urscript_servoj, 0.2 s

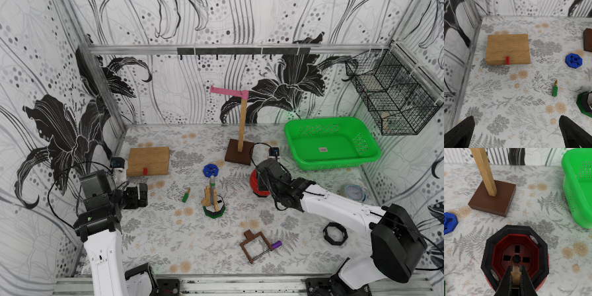R joints 42 87 58 -20 30 31, 349 -103 156, 76 1 -64, 0 -100 -2, 10. L joints 22 48 54 -51 17 15, 245 357 240, 74 0 -67, 0 -100 0, 91. Camera -143 68 919, 63 0 -78, -1 -100 0
servoj([0.7248, 1.5137, 1.0128, -0.3413, 0.5217, 0.5470]) # right
rq_move(227) # right
servoj([0.3798, 0.8459, 0.9388, -0.8868, 0.3050, 0.2619]) # left
rq_move(0) # left

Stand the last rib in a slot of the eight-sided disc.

servoj([0.6362, 1.4208, 0.9074, -0.2117, 0.2606, 0.2375]) # right
rq_move(255) # right
rq_move(2) # left
